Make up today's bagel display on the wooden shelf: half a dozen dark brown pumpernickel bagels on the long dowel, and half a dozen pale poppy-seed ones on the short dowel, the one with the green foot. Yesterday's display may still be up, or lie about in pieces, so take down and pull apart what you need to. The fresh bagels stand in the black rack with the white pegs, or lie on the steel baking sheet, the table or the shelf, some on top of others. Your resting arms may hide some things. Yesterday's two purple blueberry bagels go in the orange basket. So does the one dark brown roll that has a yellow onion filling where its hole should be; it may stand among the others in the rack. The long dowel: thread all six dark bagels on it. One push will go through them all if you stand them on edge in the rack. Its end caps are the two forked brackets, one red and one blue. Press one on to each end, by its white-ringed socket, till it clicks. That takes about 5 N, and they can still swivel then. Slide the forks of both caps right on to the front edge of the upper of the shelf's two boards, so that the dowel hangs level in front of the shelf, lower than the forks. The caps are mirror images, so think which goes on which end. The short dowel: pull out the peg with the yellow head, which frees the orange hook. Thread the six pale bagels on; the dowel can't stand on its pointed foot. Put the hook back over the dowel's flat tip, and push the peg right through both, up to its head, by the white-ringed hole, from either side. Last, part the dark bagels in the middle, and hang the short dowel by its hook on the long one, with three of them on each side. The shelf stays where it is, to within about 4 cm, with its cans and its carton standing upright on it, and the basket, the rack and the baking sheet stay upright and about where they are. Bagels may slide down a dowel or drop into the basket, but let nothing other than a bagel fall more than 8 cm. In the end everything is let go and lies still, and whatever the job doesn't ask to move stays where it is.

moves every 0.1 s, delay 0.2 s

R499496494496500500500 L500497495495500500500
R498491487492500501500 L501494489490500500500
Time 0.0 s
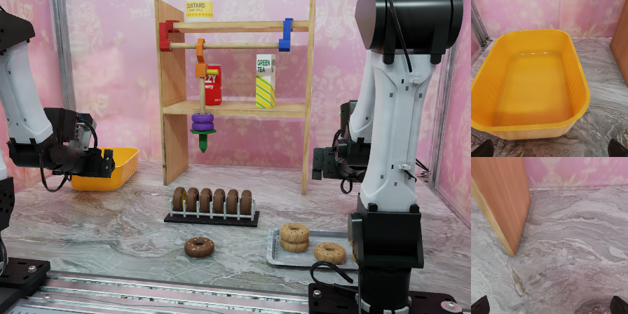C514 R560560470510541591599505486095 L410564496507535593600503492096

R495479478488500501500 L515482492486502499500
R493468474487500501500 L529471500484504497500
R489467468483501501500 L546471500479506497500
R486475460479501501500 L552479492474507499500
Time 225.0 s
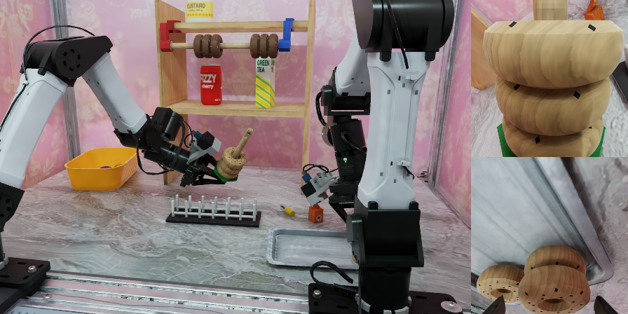C514 R561576423520597484563500578070 L494569485592539504482552417020

R500505504
R500505503
R500504503
R500504502
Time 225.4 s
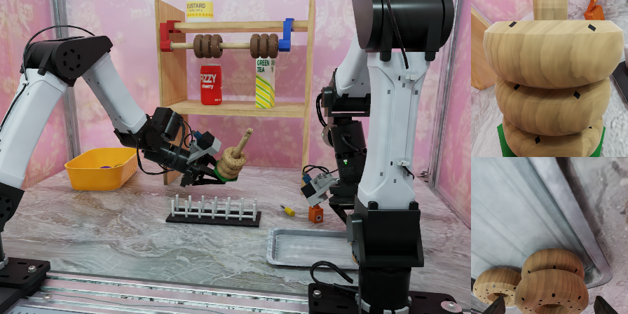C514 R561576423520597485563499578070 L494569485592539504482552417020

R500502501
hold
hold
hold
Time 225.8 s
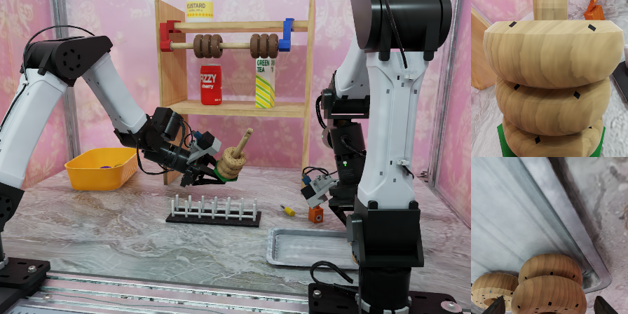C514 R561577424520597485563499578070 L494569485592539504482552417020

hold
R500500500500500499473
R500500500500500499473
R500500500500500500487
R500500500500500500489
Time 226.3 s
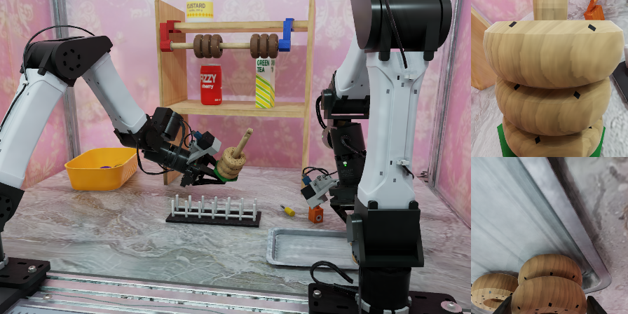C514 R561577424521597485562499578055 L494569485592539504482552417020

R500500500500500500489
R499500500500500500489
R499487498
R498475497498500500490
R490462513505499501490
R481452533514497502490
R467450545521494504490
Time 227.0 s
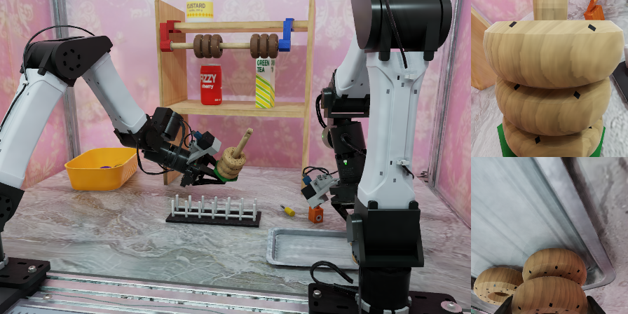C514 R560574424521596483562500578055 L494569485592539504482552417020

R458451548523493506490
R451451544523493508490
R447449542523493510490
R444445537523493512490
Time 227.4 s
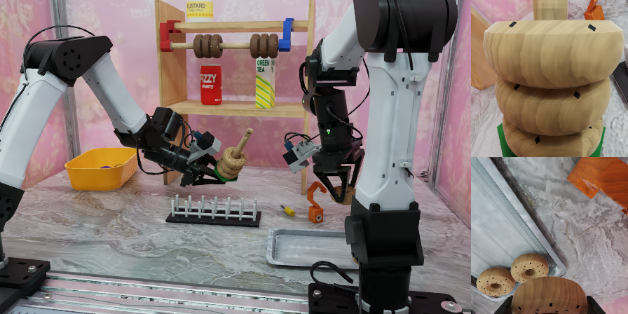C514 R549560439519598507553484583055 L494569485592539504482552417020

R442442533524493514490
R440439527523493515490
R439436522523493517490
R441436519522493518490
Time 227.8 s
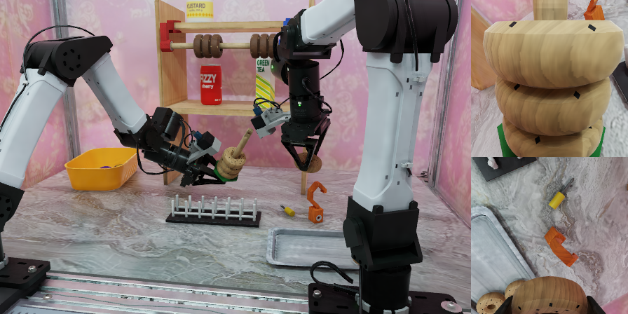C514 R532546449508596527545472585055 L494569485592539504482552417020

R444438516521493518490
R455459518517496515490
R464478520513497512490
R476493520508500509490
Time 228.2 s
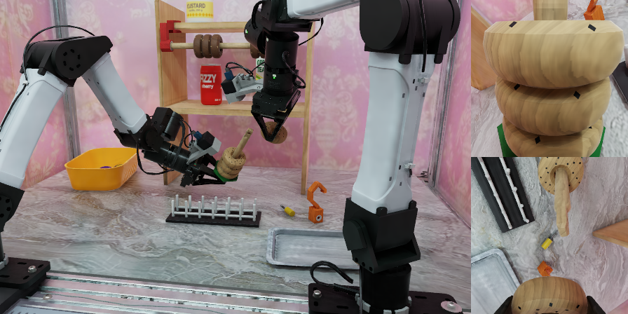C514 R516532453494590543541463584055 L494569485592539504482552417020

R481500519506501507490
R485500515504501506490
R488496510504500506490
R490492508505500506490
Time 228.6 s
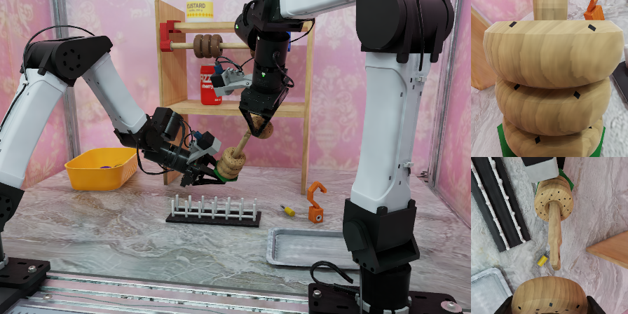C514 R512534456491589545541462583055 L494569485592539504482552417020

R491492507504500506490
R491492506504500505490
R491492506504500505490
R493492506504501504490
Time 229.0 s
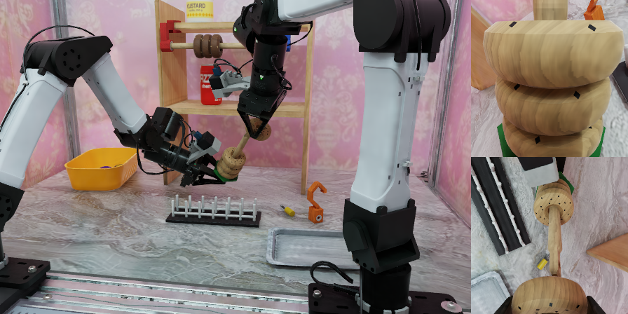C514 R511534457490588546542462583055 L494569485592539504482552417020

R494493504503500504490
R496495502502500502490
R498496501
R500496500
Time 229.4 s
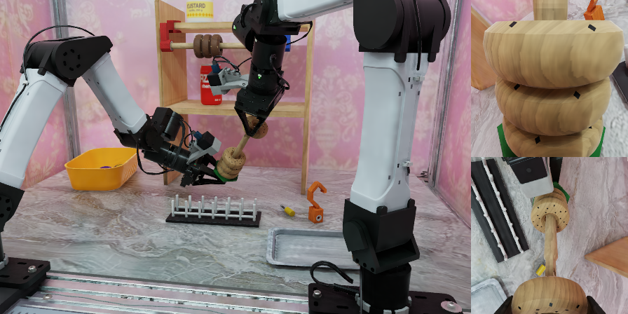C514 R509533458488587548543461581055 L494569485592539504482552417020

R500497500
R501497500
R501497500
R501497500
R501497500
R501497500
R501497500
R501497500
R501497500
hold
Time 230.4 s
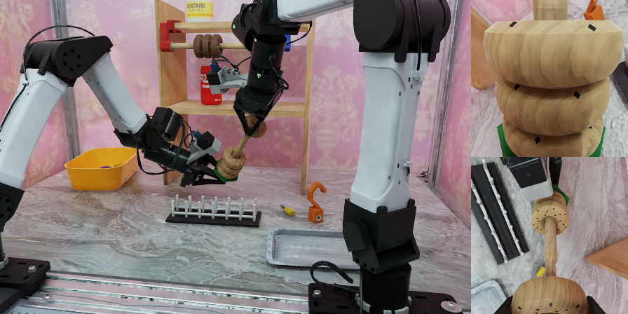C514 R509532458487587548543461581055 L494569485592539504482552417020

hold
hold
hold
hold
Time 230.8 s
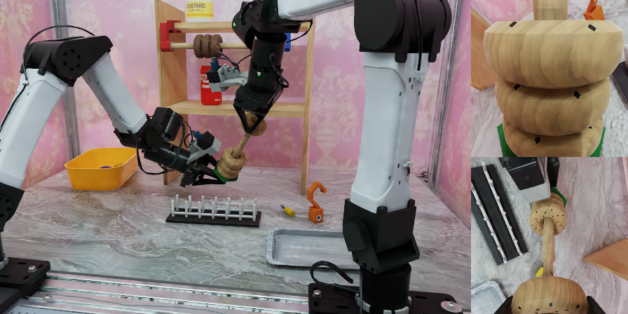C514 R509532458487586549543461581055 L494569485592539504482552417020

hold
R499503502
R497505503
R496509506
R494512508
R492517511
R491522513
R491525512
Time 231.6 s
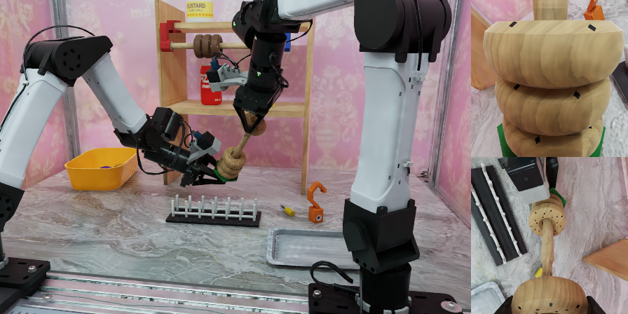C514 R509531459487586550544460581055 L494569485592539504482552417020

R492523509
R492521510
R492520509
R492520509
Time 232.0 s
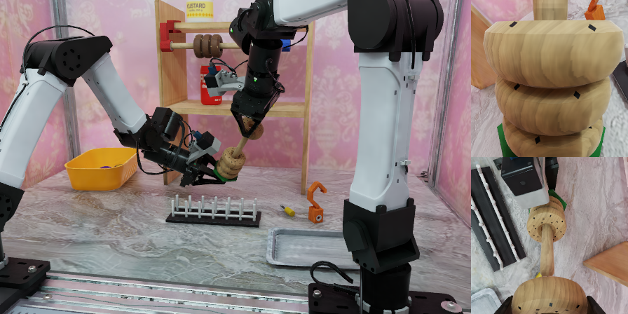C514 R507535461487586549543460581055 L494569485592539504482552416020

R492520509
R492521510
R493519508
R493517507
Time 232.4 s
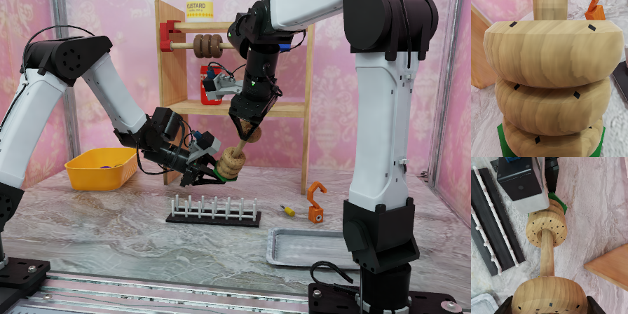C514 R506537463487586549543460581055 L494569485592539504482551416020

R494515505
R495514504
R495514504
R495514504
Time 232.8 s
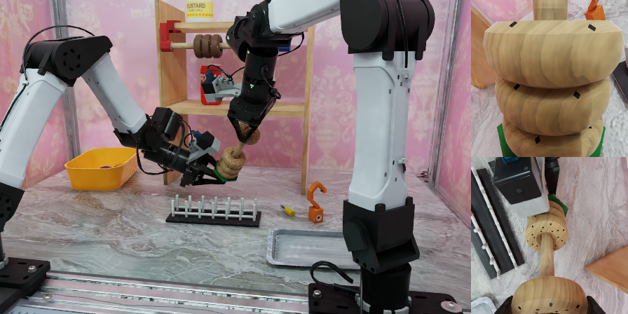C514 R506538464487586549543460581055 L494569485592539504482552416020

R496512504
R498507503
R500503500
R501501499
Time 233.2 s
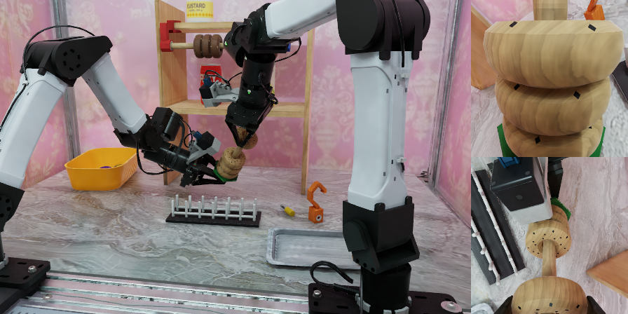C514 R505541465487586549543461581055 L494569485592539504482552417020

R501501498
R501500498
R501500498
R501500498
R501500498
R501500498
R502500498
R501500498
R502500499500500500520
R502500499500500500520
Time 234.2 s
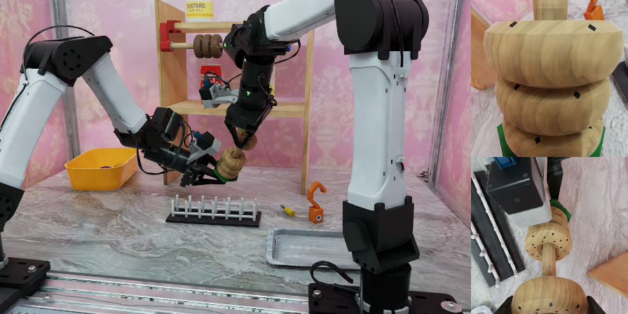C514 R504541465487586549543461581055 L494569485592539504481552417020

R501500499500500500514
hold
R501498500
R501498500
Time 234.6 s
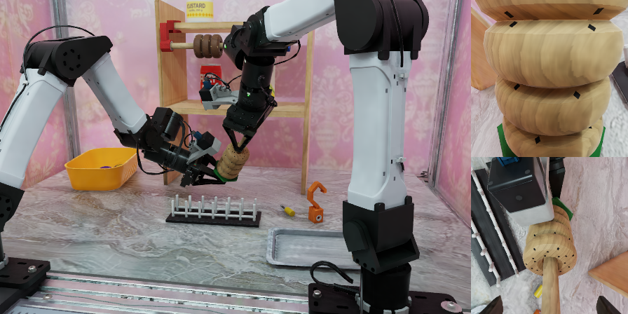C514 R505542465487587548543461581074 L494569485592539504481552417020

R506490491500500500500
R511483482498500499500
R518475475498501499500
R523472472497502499500
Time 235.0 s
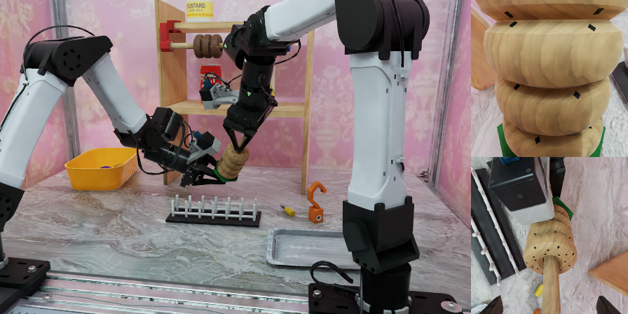C514 R506540463487587548543461581074 L494569485592539504481552417020

R534489475493508498500
R544508478489514498500
R553529477483520497500
R557544472479522496500
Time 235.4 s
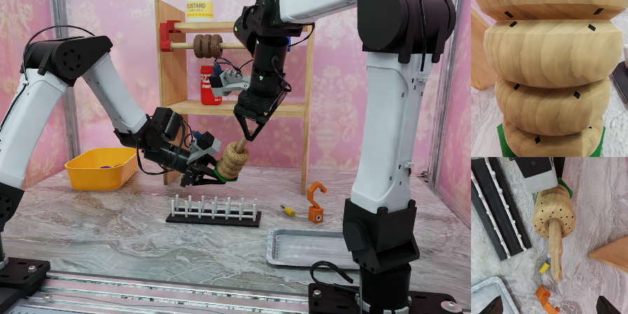C514 R514534456491588546547463580074 L494569485592539504481552417020

R555547465477523496500
R553544461478524497500
R550540455478525498500
R548537451478525498500
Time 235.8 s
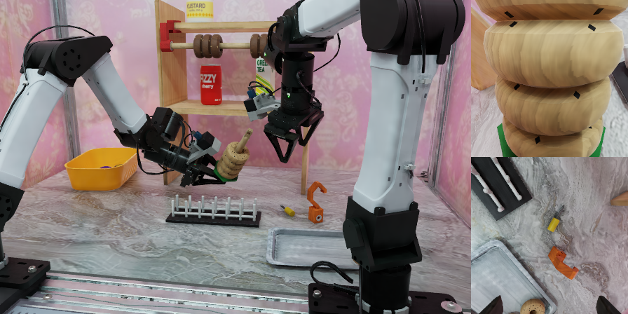C514 R533549446505596526565477573074 L494569485592539504481552417020

R543534445477526499500
R539533441476526499500
R531528439477525500500
R525523441479523500500
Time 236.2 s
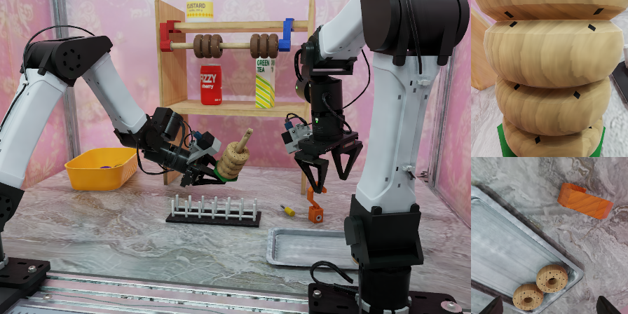C514 R549561432512599502583489555074 L494569485592539504481552417020

R516515452483518501500
R510510461486514501500
R503504475491508502500
R500501484494504502500
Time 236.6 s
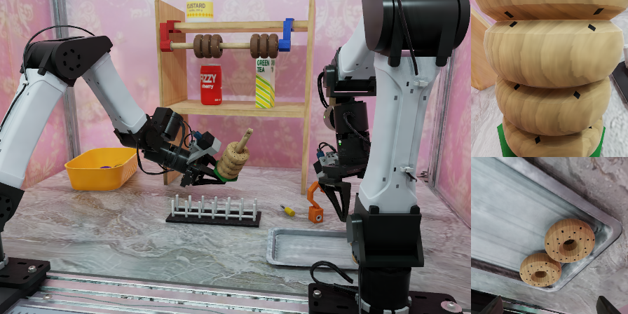C514 R557568417512598483592496538074 L494569485592539504481552417020

R498498489495502502500
R498498490495501502500
R498499490495501502500
R498499491495501502500
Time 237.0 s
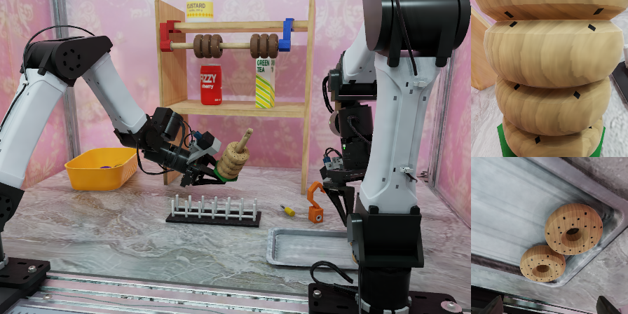C514 R557568415511598481593496536074 L494569485592539504481552417020

R498499492496501501500
R499499494497501501500
R499500497
hold
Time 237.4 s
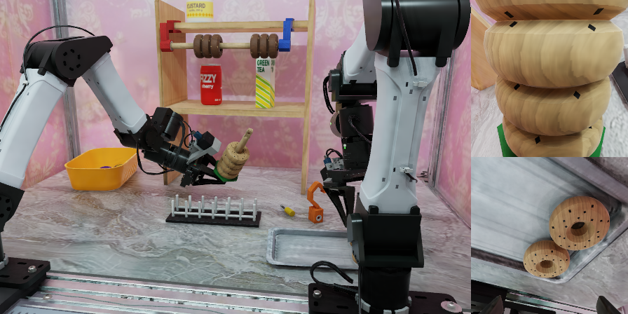C514 R557568413510597478594499535074 L494569485592539504482552417020

hold
hold
hold
R501511501500495500490
R502521502501491500489
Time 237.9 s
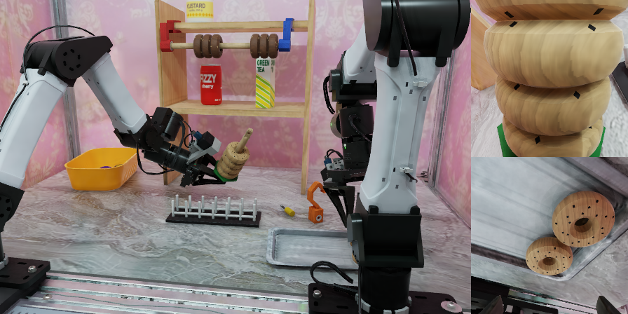C514 R557568413509597477594499534074 L494569485592539504482552417020

R502529500501491500494
R503530500502492500500
R504527501502494499500
R504524501502495499500
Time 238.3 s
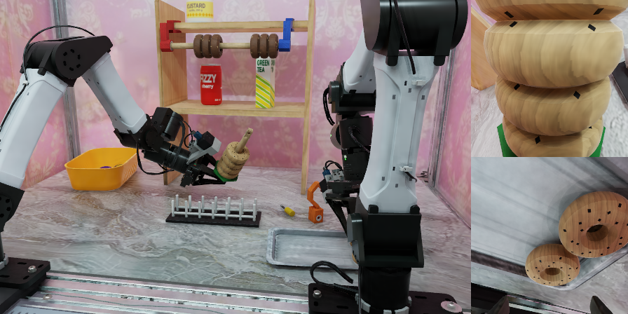C514 R557575410509596475592502538064 L494569485592539504482552417020

R504519502502496499500
R505515502502497499500
R504509503502497499500
R504506503502497499500
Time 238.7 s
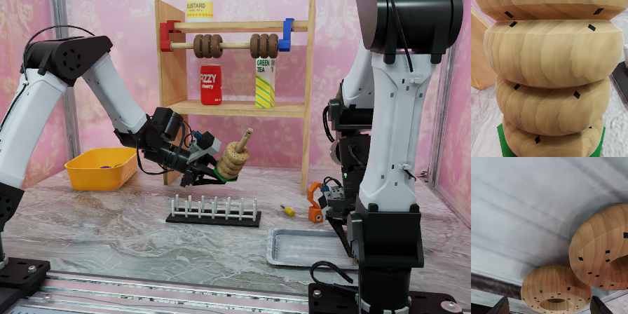C514 R557581409509596474592502540064 L494569485592539504482552417020

R503503503502497499500
R503502502501497499500
R503502501501497499500
R503502501501497499500
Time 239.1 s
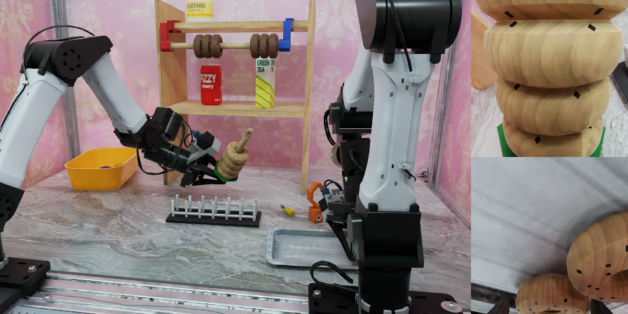C514 R557582409509596475592502540064 L494569485592539504482552417020

R503502501
R502501501
R501500502
hold
